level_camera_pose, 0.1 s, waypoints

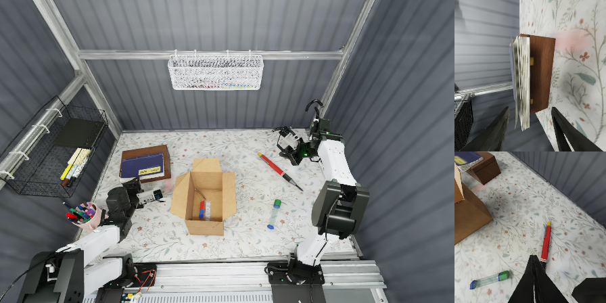R 233 673 540, -56 71 42, 60 0 80, 0. L -373 773 446, -7 41 91, 7 91 -41, 61. Camera 877, 0 77 64, 100 0 0
R558668385444571542560500580000 L407693362493541591507591459061

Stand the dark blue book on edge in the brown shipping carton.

L407690363494538592508592462061
